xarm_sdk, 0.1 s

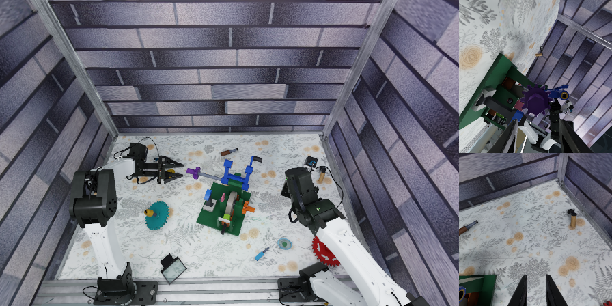R 294 -283 235, 78 -23 -58, -35 -93 -10, 22. L 419 163 134, 12 -96 -25, 47 -16 87, 46. Camera -115 -36 903, 63 -1 -78, -2 -100 0
right.set_servo_cartesian([294.2, -282.6, 234.8, -170.5, -53.9, -28.3])
right.set_gripper_position(194)
left.set_servo_cartesian([418.8, 163.2, 133.6, 105.9, 25.9, 14.3])
left.set_gripper_position(414)

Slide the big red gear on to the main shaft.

right.set_servo_cartesian([294.2, -282.6, 234.8, -170.5, -54.0, -28.4])
right.set_gripper_position(189)
left.set_servo_cartesian([420.5, 157.2, 132.6, 106.7, 26.8, 15.0])
left.set_gripper_position(415)
